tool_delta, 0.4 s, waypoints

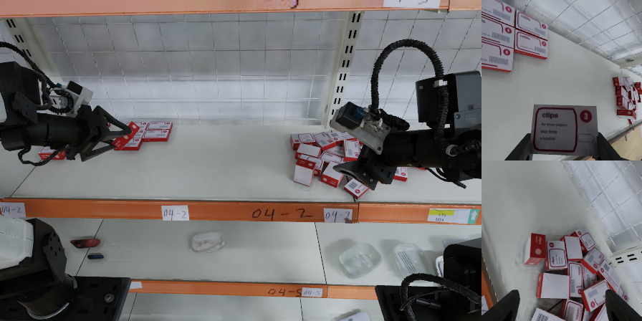R 195 359 421, -51 56 65, 47 -46 76, 78. L -270 362 483, 57 58 59, 74 -67 -5, 54. Camera 473, -2 67 74, 100 3 0

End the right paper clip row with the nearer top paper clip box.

R428499458489444548502 L543408457550507540487
